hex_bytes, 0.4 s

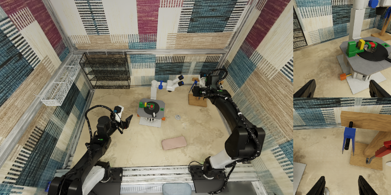R 340 634 577, -5 68 74, 100 7 1, 49. L -137 677 420, 51 22 83, 85 0 -52, 78. Camera 884, -1 77 63, 100 1 0

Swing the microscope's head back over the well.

8A06EA618AB192062F7748008008008008008002AB
